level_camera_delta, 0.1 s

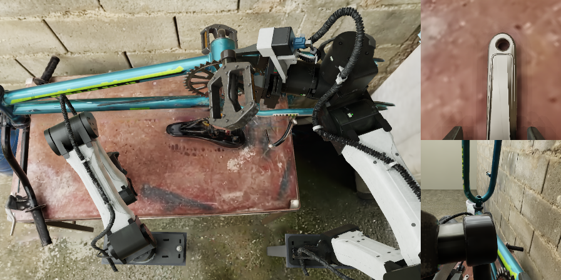R 25 497 295, -98 1 19, 19 -6 98, 40. L -376 1075 238, -61 71 34, 54 6 84, 45. Camera 1090, -1 95 31, 100 1 0

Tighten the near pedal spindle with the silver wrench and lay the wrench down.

R500500500500500500501 L504497513506503499501
